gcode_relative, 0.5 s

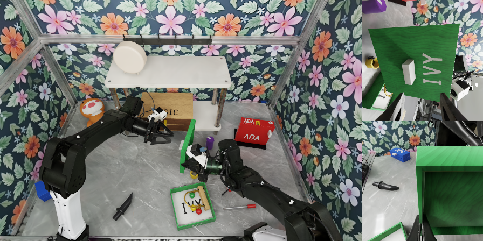R 251 -64 176, 26 91 -33, 96 -28 -1, 3. L 344 -4 220, -22 -94 -26, -11 -24 97, 49. Camera -130 -44 883, 64 -1 -76, 0 -100 1

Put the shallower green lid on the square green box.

T1 G91 G1 X-0.1 Y0.5 Z0.1 A0.3 B-0.1 C0.1 S0.0
T2 G91 G1 X0.0 Y0.0 Z0.0 A0.0 B0.0 C0.0 S49.4
